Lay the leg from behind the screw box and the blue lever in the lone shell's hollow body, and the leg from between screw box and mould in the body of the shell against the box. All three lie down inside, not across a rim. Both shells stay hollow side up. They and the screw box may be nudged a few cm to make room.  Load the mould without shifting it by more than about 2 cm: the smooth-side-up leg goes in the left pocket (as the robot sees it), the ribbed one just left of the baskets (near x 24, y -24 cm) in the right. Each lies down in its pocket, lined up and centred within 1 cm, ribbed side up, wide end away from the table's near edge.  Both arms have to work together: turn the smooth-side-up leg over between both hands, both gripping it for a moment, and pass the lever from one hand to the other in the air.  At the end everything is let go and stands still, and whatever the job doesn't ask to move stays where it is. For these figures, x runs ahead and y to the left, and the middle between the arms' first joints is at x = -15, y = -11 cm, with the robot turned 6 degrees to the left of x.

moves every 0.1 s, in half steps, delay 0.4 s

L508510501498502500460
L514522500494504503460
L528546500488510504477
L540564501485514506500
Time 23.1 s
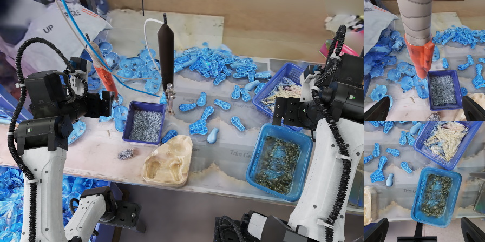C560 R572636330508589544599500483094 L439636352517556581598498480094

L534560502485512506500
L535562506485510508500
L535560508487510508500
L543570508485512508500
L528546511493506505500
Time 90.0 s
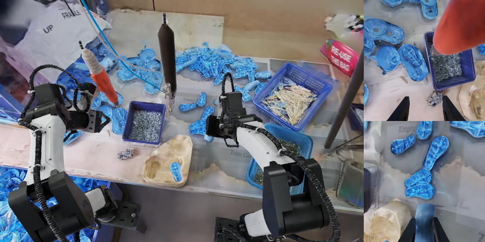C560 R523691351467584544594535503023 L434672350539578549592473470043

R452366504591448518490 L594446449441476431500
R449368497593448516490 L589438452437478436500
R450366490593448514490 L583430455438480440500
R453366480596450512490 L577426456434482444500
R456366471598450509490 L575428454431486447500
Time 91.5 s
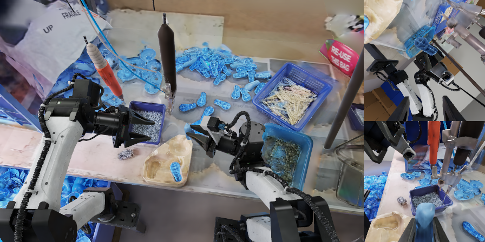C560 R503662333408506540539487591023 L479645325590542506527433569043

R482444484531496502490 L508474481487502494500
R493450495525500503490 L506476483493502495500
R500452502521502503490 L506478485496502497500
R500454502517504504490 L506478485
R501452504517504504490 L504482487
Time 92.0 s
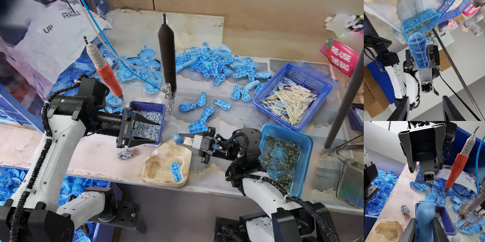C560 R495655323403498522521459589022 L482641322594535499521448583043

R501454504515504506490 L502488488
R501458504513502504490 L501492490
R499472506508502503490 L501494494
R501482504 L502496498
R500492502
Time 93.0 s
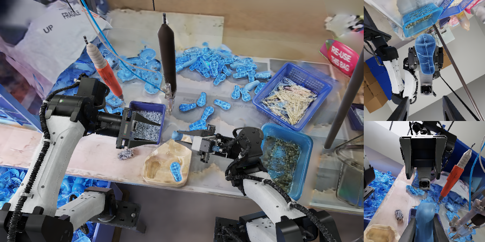C560 R495649323403494522522451584022 L483638320594534497521451585043

L512514513488504502500
L521522519480506505500
L531526518480504505500
L533526518486500504500
L531524518494498503500
L518526518497496504500
L514526516499494504500
L514526516501494504500
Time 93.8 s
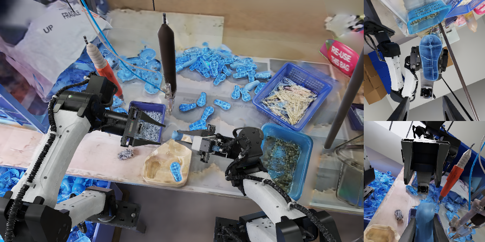C560 R495649323403494522522451584022 L487639320594534489525459588043

L516530512503494506500
L516528514503494506500
L510528517505494507500
L511528519505494507500
L510530517505494507500
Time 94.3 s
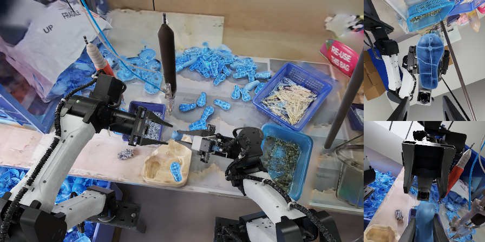C560 R495649323403494522522451584022 L491640320594532487525462589043

L506530515505494505500
L502526516505494505500
L500522518505494505500
L500522516505494505500
L500524516507494507468
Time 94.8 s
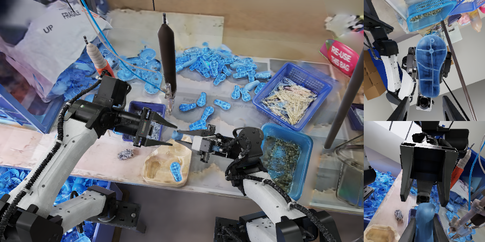C560 R495649323403494522522451584022 L494641320594532487526463589043

L500524516507494507468
L500520512505496505483
L497522506501496506500
L497524506497496508500
L497520504497496506500
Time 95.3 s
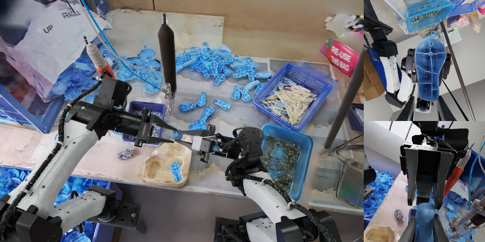C560 R495649323403494522522451584022 L494641320594532488524462589022

R500496500 L497518504497498506500
R500496500 L497516504497498506500
R500494500 L496516502497498506500
R500494500 L499514504497498506500
R500494500 L499514504497498506500
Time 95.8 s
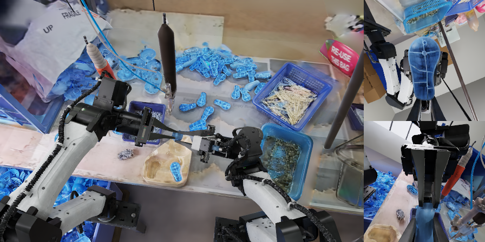C560 R495649323403495522522452585022 L494642321594532489524459588013

R500494500 L499514504497498506500
R500494500 L498512502
R500492498 L498512502
R500492498 L498510502
R500492498 L498510502
R500492498 L498510502
R500492498 L498510502
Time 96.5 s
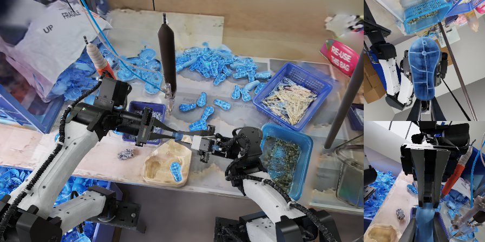C560 R495650323403495523522453585022 L494642321594532489524460588013

R500492498 L498510502
R500492498 L498510502
R500492498 L498510502
R500492498 L498510502
R500492498 L498510502499498504526
R500492498 L498510502499498504526
R499496494 L498510502499498504515
R497512494492496497490 L500494498
R497512494492496497490 L499492496
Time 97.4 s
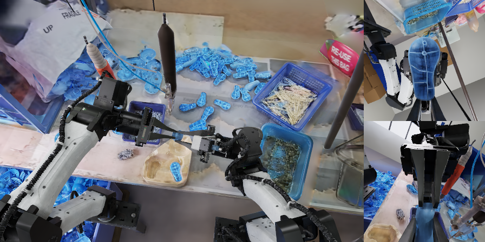C560 R495650323403495524523452585022 L494642321594532489524460588018

R498512496492496497490 L499494496
R498512496492496497490 L501494496
R498512496492496497490 L501492496
R498510496492496497490 L502494498
R498510498492498499490 L502494500
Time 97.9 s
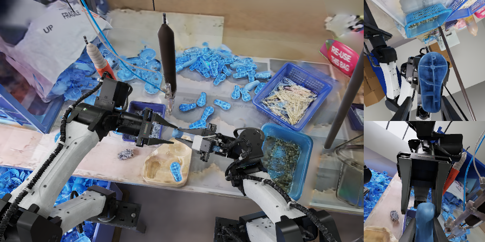C560 R495647324403492525525448582022 L494644322593535491524460589038

R500512502492500499490 L502492500499502494500
R501522510488504498490 L503484496503504492500
R504522512488506498490 L503480494503506490500
R504522512488506498490 L505476493503506490500
R504520512490506497490 L505476491504506487500
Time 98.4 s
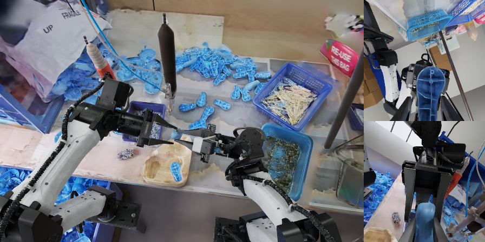C560 R494646322402492520521447582022 L494647323592539491524463590038

R503518510492504499490 L505472491504506487500
R503514508494504499490 L505472491504506487500
R503510506 L505472489504506487500
R502504504 L505472489504506487500
R502504502 L505474491505506489500
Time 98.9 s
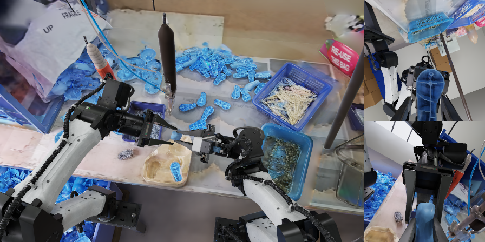C560 R494647322402493520521449583022 L493648323591540491524465590038

L503480494505504491500
L502484498505502493500
L502488500
L501494504
L501498506
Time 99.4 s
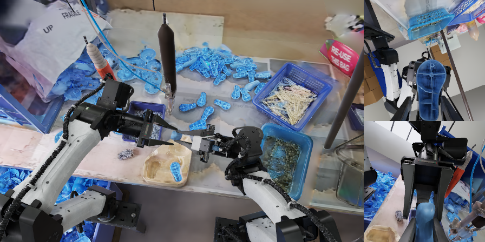C560 R494648323402494521521451584022 L494647322592537490525464590038

L501500508
L501500506
L501500506
L501500504
hold
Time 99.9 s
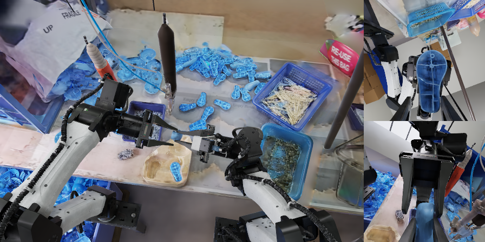C560 R494649323403494522522451584022 L494645321593535489525462589038

hold
hold
L499500504
L499500504
L499500506
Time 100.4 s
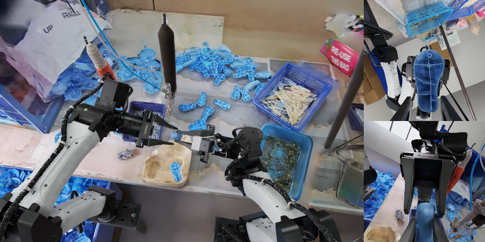C560 R494649323403494522522451585022 L494645321593534489524461589038

L499500504498500502477
L499502504498500502477
L498504502496500502487
L498504500496500502491
L498504500496500502491
L498506498496500502491
L498504498
L498504500
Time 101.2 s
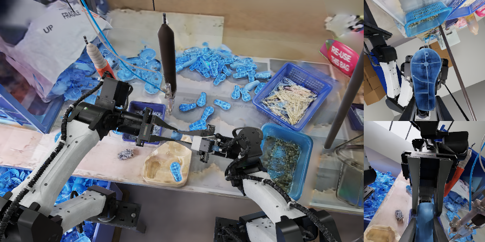C560 R494649323403494522522451584022 L494644322593534490524460588025

L498504500
L498504498
L498504498
L498504498
L498504498
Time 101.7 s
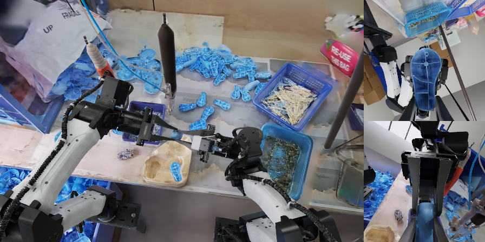C560 R495649323403494523523451584022 L494644322593535489525460588025

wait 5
R500498498500500500504
R500498500500500500525
R500498500500500500525
R500498502500502500516 L502502500500500500494
R500496502 L504500499504502498494
R501498504 L504498501504502498494
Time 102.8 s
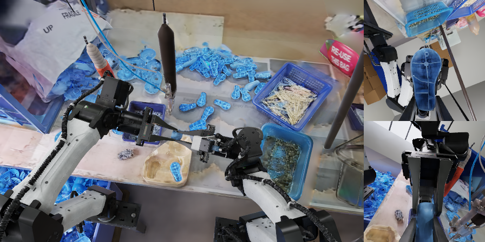C560 R494649323403494522522451584026 L494644322593535489525461589023

R501500506 L504500499502502498504
R511508509 L492494497506500499500
R519514510496504501500 L481488494510500499500
R537518523486510502500 L468496486519504506500
R549524538478514501500 L458500475526510511500
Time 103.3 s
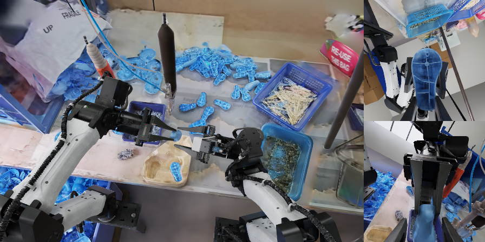C560 R494648322403494521522450584045 L494645322593535490524463589022

R556524559464526503500 L467526462534520526500
R556520573452532506500 L476554455539528539500
R558516587444540507500 L482580452543536549500
R564510601439548508500 L484594452545542555500
R572514602437556508500 L476604457546542557500
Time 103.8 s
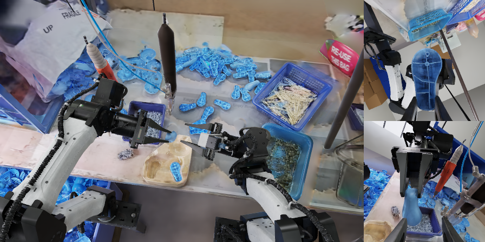C560 R501649327405494529528453583045 L489647321591540491527457586022

R579522597433560509500 L469604466546542559500
R586528584433562509500 L463596479550542556500
R592526575435562509500 L460586489553542554500
R596526558438562506500 L458578499555544551500
R599528548438562506500 L456570506557544549500
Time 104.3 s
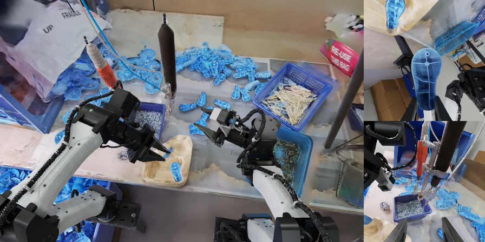C560 R511650341415503552550477583045 L487662312573567483559452565022

R595528532442558506500 L456562518560546545500
R592528522446554507500 L457556524562546542500
R574522513458544505500 L460546531562548542500
R555516505468534504500 L462538537564548540500
R534508502480522503500 L467528543561546536500
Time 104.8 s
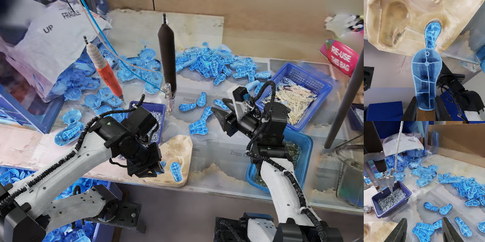C560 R527654353438523575578505563045 L481679305541590485589465531022

R523498503488516502500 L468522547559542535500
R517488504496510502500 L477512543550532526500
R513480506500508502500 L485504540541524519500
R511478507502506502500 L492498535530514510500
R511476507502506502500 L498494529523508503500
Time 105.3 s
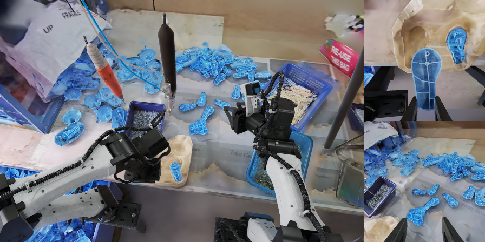C560 R537659354454540579589517543045 L473689304514599504599486491022

R509480507504504501500 L501492524518504500500
R504488503 L503494520514504498500
R502496502 L504494518514502498500
L504494516512502498500
L504494514510502499500
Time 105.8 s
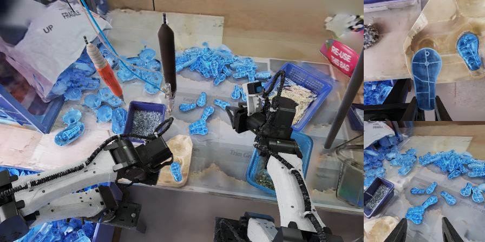C560 R539658355456541580590518540045 L470691308505598517597499478022

L503496510506500499500
L503498506
hold
hold
hold
